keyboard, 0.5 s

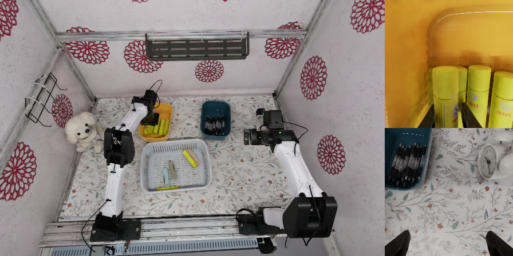R 289 756 464, -2 83 56, 100 -1 5, 91. L -229 912 638, -11 96 25, 99 13 -8, 30. Camera 951, 1 83 55, 100 -1 0

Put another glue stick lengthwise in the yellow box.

L> w1 x1
